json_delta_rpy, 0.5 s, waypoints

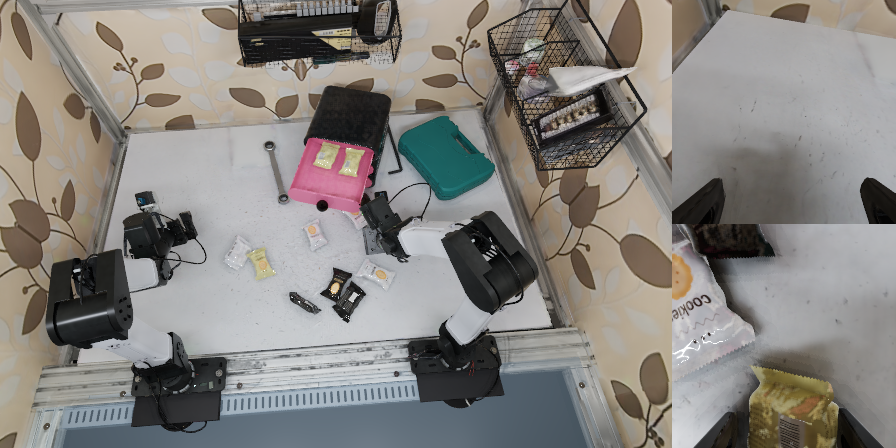R 306 -188 17, 50 -4 -87, 4 -100 8, 59. L 373 357 70, 85 6 -52, 14 -98 11, 90. Camera -193 -37 969, 50 -3 -87, -8 -100 -1

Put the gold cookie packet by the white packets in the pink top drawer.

{"right": {"position": {"x": -2.8, "y": -1.2, "z": 3.2}, "rotation": {"roll": -0.1, "pitch": 0.2, "yaw": 0.0}, "grip": 0.53}, "left": {"position": {"x": 0.1, "y": 0.0, "z": 0.2}}}
